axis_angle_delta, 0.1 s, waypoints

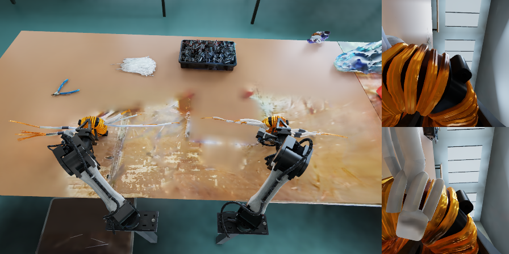R 447 -431 110, 100 -2 1, -1 -2 100, 56. L 408 482 108, 100 0 5, -5 3 100, 58. Camera -158 3 986, 54 -1 -84, 2 -100 2

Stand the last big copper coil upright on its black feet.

right position: 0.2 0.4 0.0; rotation: -0.75 -0.05 0.66 2.9; gripper: 7.0
left position: 0.2 0.2 0.1; rotation: 0.95 -0.07 0.30 2.5; gripper: 7.0
